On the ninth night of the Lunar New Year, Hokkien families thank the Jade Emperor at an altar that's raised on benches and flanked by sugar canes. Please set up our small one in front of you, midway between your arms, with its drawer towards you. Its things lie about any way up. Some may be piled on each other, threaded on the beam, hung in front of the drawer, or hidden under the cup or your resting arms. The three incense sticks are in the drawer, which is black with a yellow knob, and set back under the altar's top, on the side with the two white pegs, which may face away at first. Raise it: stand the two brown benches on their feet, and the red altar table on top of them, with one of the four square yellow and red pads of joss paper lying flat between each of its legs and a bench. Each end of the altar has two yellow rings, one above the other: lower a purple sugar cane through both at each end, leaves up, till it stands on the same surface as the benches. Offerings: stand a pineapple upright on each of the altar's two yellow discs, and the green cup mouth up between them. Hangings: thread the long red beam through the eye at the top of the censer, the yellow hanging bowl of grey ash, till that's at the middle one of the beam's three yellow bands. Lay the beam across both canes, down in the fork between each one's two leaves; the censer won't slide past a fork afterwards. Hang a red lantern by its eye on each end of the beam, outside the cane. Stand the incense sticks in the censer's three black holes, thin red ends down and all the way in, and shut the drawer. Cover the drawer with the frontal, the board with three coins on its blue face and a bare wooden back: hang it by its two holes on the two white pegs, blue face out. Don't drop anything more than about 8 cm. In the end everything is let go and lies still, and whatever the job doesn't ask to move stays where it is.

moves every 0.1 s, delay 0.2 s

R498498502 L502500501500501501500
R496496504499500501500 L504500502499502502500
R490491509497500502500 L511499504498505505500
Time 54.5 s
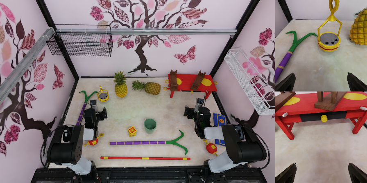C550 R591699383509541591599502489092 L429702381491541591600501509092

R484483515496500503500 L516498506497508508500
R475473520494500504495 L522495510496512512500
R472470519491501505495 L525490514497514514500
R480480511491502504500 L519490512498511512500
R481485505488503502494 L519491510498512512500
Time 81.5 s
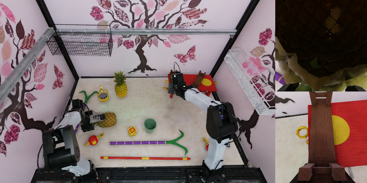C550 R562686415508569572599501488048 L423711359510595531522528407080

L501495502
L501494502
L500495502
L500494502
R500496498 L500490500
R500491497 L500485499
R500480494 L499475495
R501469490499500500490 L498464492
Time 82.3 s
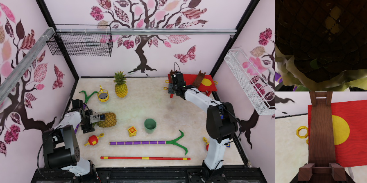C550 R562686415508569572599501488048 L423711359510595531522528407091

R496462487502502503490 L496453493503501500500
R491455485506503506490 L495446496505501500500
R481451483512506512490 L496445496506501500500
R473448483517508517490 L500448493505501499500
R467445488522509522490 L508452496506497495500
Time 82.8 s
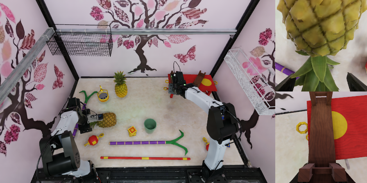C550 R560684410508574567599501486048 L421701355508595529523527406091

R465441494527510525490 L515454502507493491500
R465438499530511529490 L523455508509488485500
R465434503532511531490 L529455513511485481500
R474432509530509526490 L525461513510488485500
R474428510530509528490 L527462515510488483500
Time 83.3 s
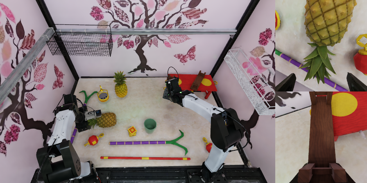C550 R550685400503571571596518479048 L423692353511594531533526409091

R482429514528508523490 L520468513509491487500
R487429515526506519490 L515471512509494490500
R492429517525505515490 L510473510509498493500
R495430517524504513490 L508473509510500495500
R486428511527506519490 L516467514511496490500
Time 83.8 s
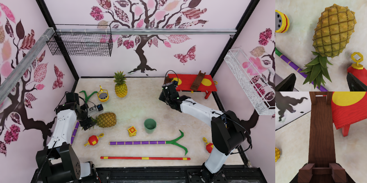C550 R543685398497565576591533475048 L428688355518592535548523415091

R487429511526505518490 L516467514511496491496
R488429511526505516490 L514468514511497493500
R492428515525504514490 L509470513511499495500
R495429516524504513490 L507471512511500496500
R487427510526505520490 L515466517512496491500
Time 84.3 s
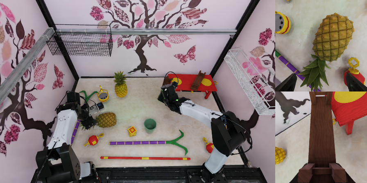C550 R541684397495563578588539474048 L431687356521591536553520418088

R487428509526505519490 L515466517512496491500
R488428510525504517490 L514467516512498492500
R492427514524504515490 L509469514512500495500
R496428515523504514490 L507470512511501496500
R497429514523504513490 L507470512511501497500
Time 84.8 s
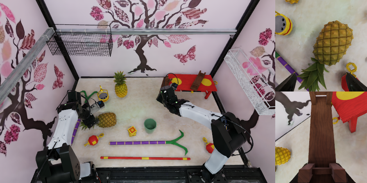C550 R539684396493560580585545474048 L433686357524590537559517421088

R497429514523504512490 L507471512511502497500
R488427509526505519490 L516466516512497491500
R488428509525505519490 L516466516512497491500
R489428509525504518490 L514467515512498492500
R493427513524504516490 L509468513512500495500
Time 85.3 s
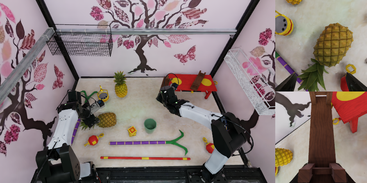C550 R537683395491558581583549474048 L435685358526589538562516423088

R496428513523504514490 L507469512511501496500
R497429513522504513490 L507470511511501497500
R489427507525504520490 L516465517512497490500
R488427507525504520490 L516466516511497490500
R489427508524504519490 L514467515512499492500
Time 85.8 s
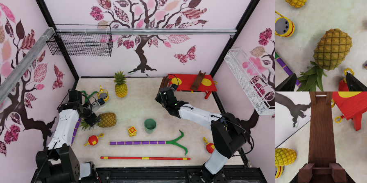C550 R536683395490556582581553474048 L436685359527588540565514425088

R493426511523504516490 L509468513511500494500
R496426513523504515490 L508470512511501496500
R497427512523504514490 L507470511511502496500
R497428512522504513490 L507471511511502497500
R497429511522504513490 L507470511511502497500
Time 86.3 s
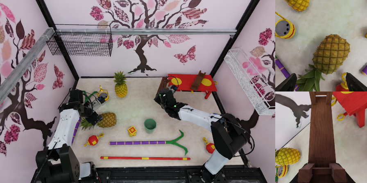C550 R534682394488554583578557474048 L438684360529586541568511428088

R488426506524504521490 L516466516511498491500
R488427506524504521490 L516466516511498491495
R489427506524504519490 L514466516512499492495
R494426509523504516490 L509468513512500494500
R497427511523504515490 L507470512511501495500
